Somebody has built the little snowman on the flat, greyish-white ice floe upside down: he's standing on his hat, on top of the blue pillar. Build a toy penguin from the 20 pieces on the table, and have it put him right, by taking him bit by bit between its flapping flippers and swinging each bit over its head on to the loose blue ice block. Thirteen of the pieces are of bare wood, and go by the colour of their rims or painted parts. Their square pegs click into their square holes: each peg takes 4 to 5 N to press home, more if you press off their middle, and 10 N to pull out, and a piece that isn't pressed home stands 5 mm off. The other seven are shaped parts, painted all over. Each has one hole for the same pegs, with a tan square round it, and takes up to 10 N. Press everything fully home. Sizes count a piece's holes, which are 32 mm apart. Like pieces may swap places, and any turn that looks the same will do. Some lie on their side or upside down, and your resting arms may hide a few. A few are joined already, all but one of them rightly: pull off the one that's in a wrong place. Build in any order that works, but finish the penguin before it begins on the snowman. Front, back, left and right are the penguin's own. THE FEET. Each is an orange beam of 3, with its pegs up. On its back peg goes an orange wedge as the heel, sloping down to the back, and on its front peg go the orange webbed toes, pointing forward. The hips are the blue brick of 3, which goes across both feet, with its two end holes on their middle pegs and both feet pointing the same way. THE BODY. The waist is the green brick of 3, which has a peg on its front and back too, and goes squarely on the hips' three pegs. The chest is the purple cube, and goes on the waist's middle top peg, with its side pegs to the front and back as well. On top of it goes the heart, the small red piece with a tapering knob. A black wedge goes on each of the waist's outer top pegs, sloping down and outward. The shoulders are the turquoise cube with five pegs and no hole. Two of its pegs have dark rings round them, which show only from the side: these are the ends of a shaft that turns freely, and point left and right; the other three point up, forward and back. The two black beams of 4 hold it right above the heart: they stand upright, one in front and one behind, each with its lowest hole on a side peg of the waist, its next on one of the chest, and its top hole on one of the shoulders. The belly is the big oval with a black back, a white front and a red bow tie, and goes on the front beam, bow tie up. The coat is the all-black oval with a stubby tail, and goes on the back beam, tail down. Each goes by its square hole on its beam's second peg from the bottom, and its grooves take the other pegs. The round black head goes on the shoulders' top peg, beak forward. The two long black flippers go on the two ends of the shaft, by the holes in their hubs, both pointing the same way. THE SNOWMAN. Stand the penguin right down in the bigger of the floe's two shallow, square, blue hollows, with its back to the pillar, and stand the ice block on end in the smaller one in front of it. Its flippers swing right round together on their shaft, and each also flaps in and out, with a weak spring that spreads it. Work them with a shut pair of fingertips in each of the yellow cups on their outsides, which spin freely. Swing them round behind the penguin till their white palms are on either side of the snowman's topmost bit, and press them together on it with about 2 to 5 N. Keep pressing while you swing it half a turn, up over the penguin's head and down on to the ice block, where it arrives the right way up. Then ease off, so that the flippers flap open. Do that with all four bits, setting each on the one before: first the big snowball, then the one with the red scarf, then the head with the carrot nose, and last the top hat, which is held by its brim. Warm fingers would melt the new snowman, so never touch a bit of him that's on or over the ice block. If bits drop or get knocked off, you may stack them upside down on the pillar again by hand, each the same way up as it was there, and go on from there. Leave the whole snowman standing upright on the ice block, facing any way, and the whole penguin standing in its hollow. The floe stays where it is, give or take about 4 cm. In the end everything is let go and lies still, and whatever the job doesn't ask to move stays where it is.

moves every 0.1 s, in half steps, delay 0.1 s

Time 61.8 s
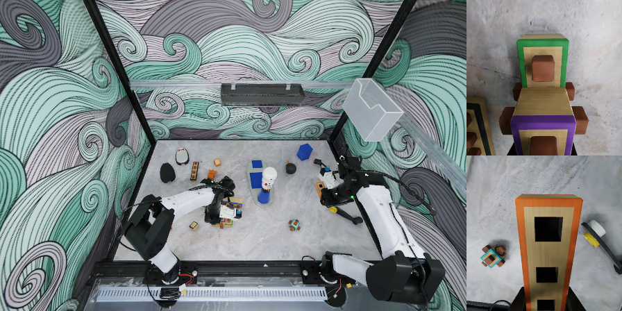C548 R595676345497597524598499518030 L477706337493600501496501400031

L488530484490500506490
L490530482490500504490
L490528482489500502490
L490528482493500504490
L490526482495500504490
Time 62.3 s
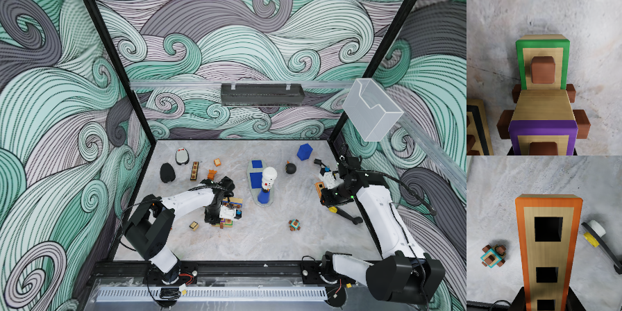C548 R595676345497597524598499518030 L477706337494600501496501400031

L490524482495500507490
L488524484494500511490
L488524484491500511490
L488524484488500510490
